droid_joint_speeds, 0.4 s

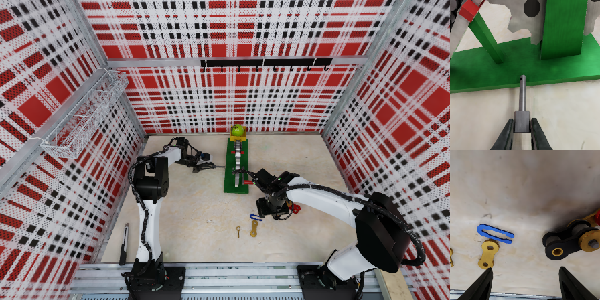R joints 40 95 61 -57 1 32, 215 -128 70, 0 0 -100, 13 -99 0, 70. L joints -3 138 100 -37 60 90, 474 128 47, 6 -87 -48, -97 7 -25, 18. Camera -50 52 806, 64 0 -77, -1 -100 -1

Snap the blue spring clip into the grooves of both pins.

[0.11, 0.20, 0.07, 0.13, -0.01, 0.52, 0.25, 0.00, 0.00, 0.00, 0.00, 0.00, 0.00, 0.97]
